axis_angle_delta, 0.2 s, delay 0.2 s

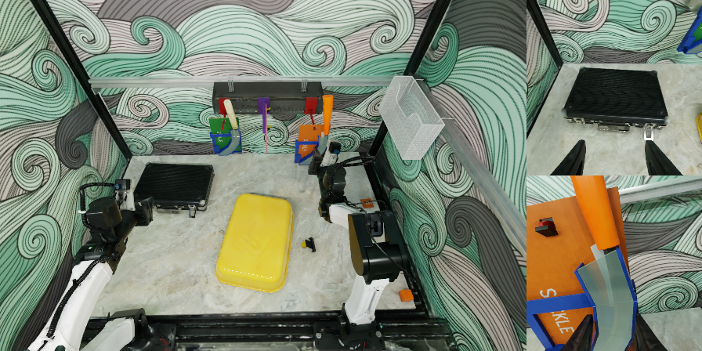R 538 -267 253, 100 2 7, 3 -99 -15, 34. L 338 325 230, 91 1 -42, 1 -100 0, 52. Camera -126 -55 908, 64 0 -77, -1 -100 0

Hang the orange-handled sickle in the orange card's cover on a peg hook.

right position: 1.2 0.1 -0.3; rotation: 0.13 0.96 0.24 0.6; gripper: 0.0
left position: 0.0 0.0 0.0
